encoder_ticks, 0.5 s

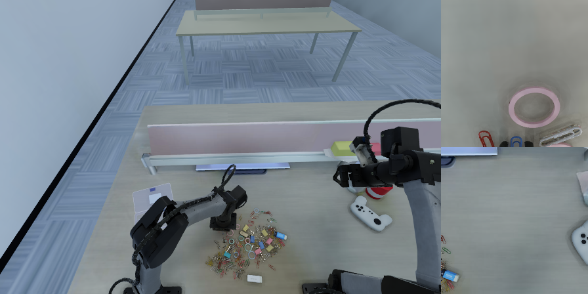R joints -13 76 98 -84 -6 -11, 272 -352 308, 48 0 -88, 0 -100 0, 93. L joints -47 111 72 -51 0 -42, 229 59 13, -1 0 -100, -10 -100 0, 13. Camera -70 63 839, 68 0 -73, -2 -100 -2
1904,2917,3166,1092,1977,1921,93,1509,3309,2862,1465,2053,1573,13

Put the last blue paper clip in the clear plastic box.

1904,2917,3166,1092,1977,1921,93,1509,3311,2865,1463,2054,1575,0
